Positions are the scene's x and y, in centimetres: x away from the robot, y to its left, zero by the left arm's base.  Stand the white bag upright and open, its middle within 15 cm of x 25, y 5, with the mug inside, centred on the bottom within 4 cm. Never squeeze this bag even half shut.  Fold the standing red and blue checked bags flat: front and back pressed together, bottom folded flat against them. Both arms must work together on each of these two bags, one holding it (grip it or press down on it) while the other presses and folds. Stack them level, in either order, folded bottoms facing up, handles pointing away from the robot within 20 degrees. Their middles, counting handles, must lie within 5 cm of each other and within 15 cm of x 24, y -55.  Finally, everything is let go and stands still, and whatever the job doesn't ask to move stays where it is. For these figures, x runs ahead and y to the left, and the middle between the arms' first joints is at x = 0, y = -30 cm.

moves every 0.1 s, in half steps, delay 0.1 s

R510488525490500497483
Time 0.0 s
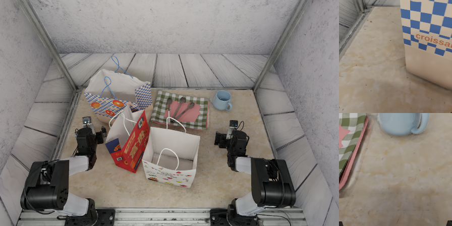C555 R577722374503553585600502495092 L406715375476544586597508523092

R520476550482500495483
R526464570476498494491
R530468571470498494483
R529490557458498493483
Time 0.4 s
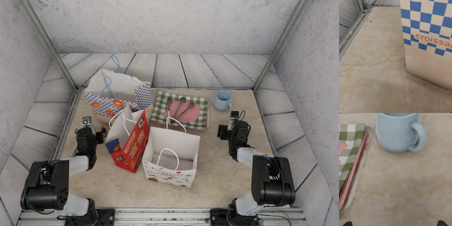C555 R580713386505556583600500495068 L406715375476544586597508523092

R521506538458498495491
R521508538462498495487
R523508540466500495487
R526502552470500494493
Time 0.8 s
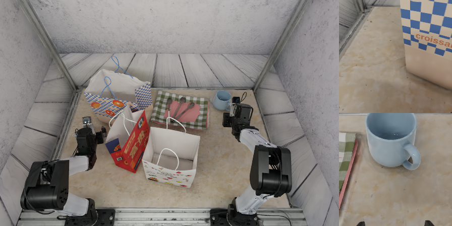C555 R582711395505566575600497496050 L406715375476544586597508523092

R527498562474500494500
R527500562476500494500
R527506556476500494500
R520512530480500494500
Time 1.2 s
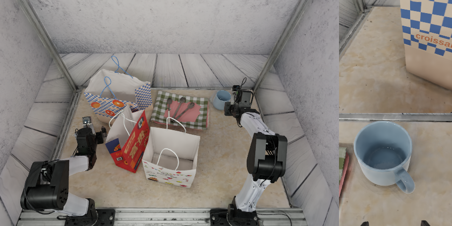C555 R585708408506572569600494497047 L406715375476544586597508523092

R516514521480500494500
R515510517482500495500
R516504529486500495500
R514506525488500497500
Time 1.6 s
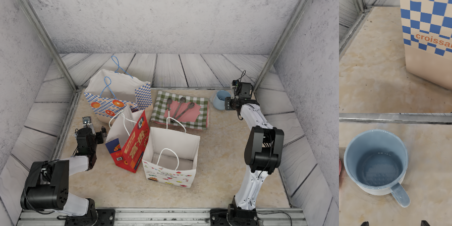C555 R587708413507576565600492498047 L406715375476544586597508523092

R513508517490500497500
R513510513490500497500
R513508513490502497500
R515506515492502497500
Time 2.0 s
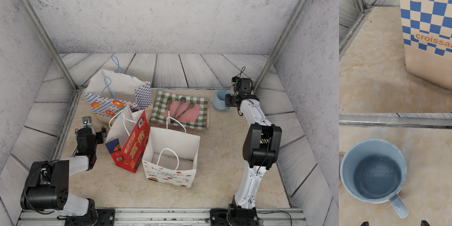C555 R588707417508578562600492498047 L406715375476544586597508523092

R513506515492502497500
R511508511492500497500
R512508505494500498500
R510508501
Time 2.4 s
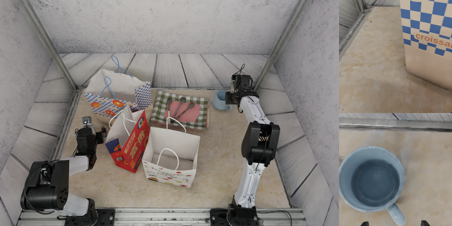C555 R588707420508579561600491498047 L406715375476544586597508523092

R510508499
R510508501
R510506501
R510506501
R508506501
R510506501
R508506501
R508506501
R510506501
R510506501
R510506501
R508506501
R508506501
R508506503
R506506502
R506504502
R506504502
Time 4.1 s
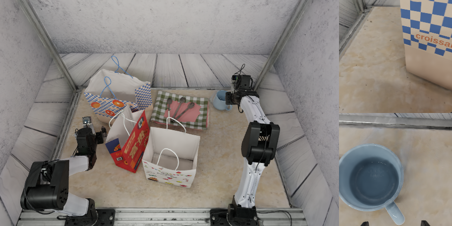C555 R589708420508579560600490499047 L406715375476544586597508523092

R506502502
R506502502
R506502502
R506502502
R506502502
R506502502
R504502500
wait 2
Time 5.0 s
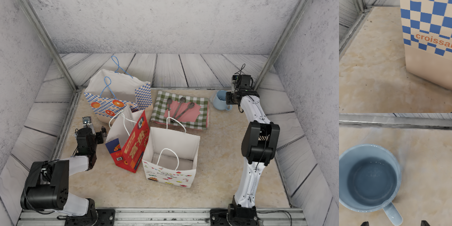C555 R589708420509580560599490498047 L406715375476544586597508523092

hold
R507526517494502500500
R513550533490502501500
R513554533488502501500
R514566529486502501500
R511564531486502501500
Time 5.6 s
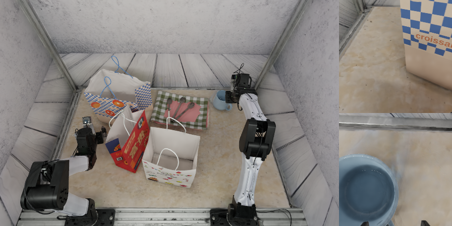C555 R592716426509582556599490498047 L406715375476544586597508523092

R508540527492502499500
R508544525492502499500
R508544521492502501500
R508548521492500501500
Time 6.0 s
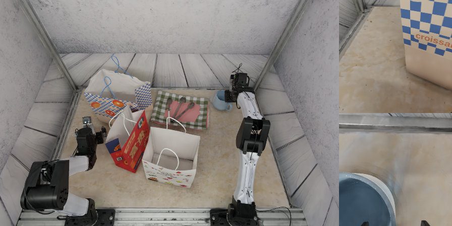C555 R593720433510582556599490497047 L406715375476544586597508523092

R505548512492500501500
R502536496492500501460
R501532488490500501460
R501530484490500501474
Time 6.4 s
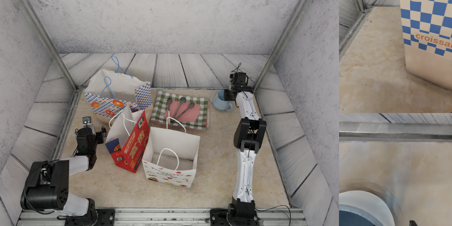C555 R593723436510582557599490497020 L406715375476544586597508523092

R503528486490502501488
R503530486490502501488
R503530486490502499488
R501480486498500500490
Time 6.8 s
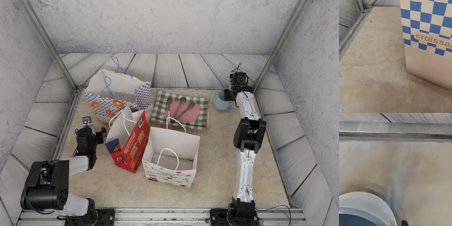C555 R593723436510582556599490497013 L406715375476544586597508523092

R501430486506500500490
R493388465508496501490
R484348445512492501490
R487350457514492501490
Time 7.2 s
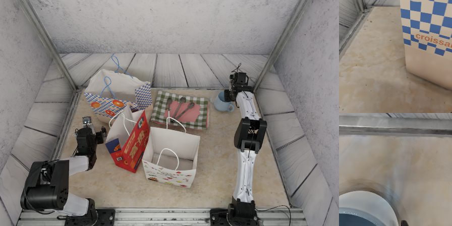C555 R593722433510584553599490498012 L406715375476544586597508523092

R489354489524494502490
R481340492534488503490
R468332469536482503490
R470344473534484503490
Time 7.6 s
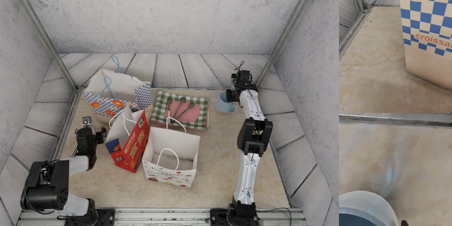C555 R592713423507586550599490503012 L406715375476544586597508523092

R478350498538488501490
R475342492540486501490
R466346455532480501490
R466364455528482502490
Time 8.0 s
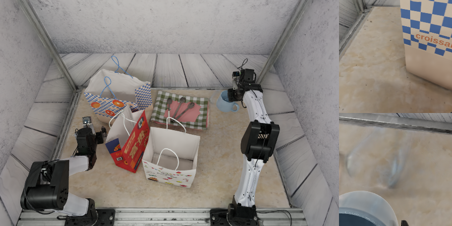C555 R590703418505583555599489508012 L406715375476544586597508523092

R463344443528480502490
R469366467528484502490
R461370441522482504490
R456364424522478504490
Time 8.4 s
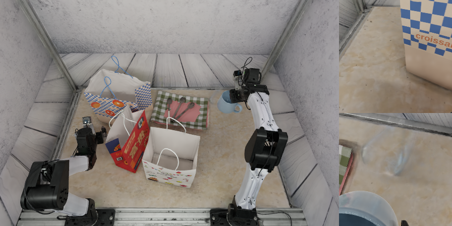C555 R587691411502581558598488513012 L406715375476544586597508523092

R450350404522474504490
R458364430524478504490
R454360430526478502490
R452370424524476502490
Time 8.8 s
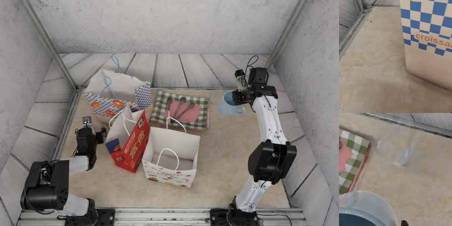C555 R583678399497580560597488521012 L406715375476544586597508523092

R447386415520476502490
R443392411518476503490
R442402419518476503490
R436416419516476503490
